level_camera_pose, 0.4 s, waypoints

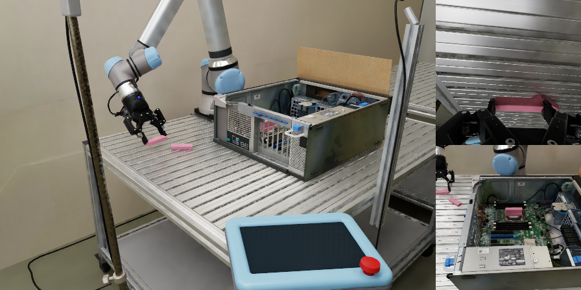R -214 485 1220, 51 71 -49, 70 -1 71, 74. Camera 525, 0 39 92, 100 0 0
R447621555551571451570499571074

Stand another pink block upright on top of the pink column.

R470597541561579492562459567033
